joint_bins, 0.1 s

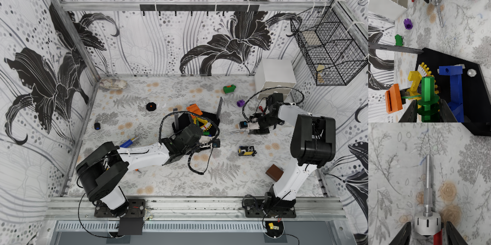R joints -7 109 67 -39 -23 -107, 365 -281 33, 18 38 -91, 96 15 25, 45. L joints -55 94 50 5 -13 53, 289 -29 118, 64 -47 -60, -69 0 -73, 25. Camera -125 39 903, 52 1 -86, 0 -100 -1

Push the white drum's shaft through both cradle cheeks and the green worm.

128 128 128 128 128 128 128 128 128 128 128 128 128 0
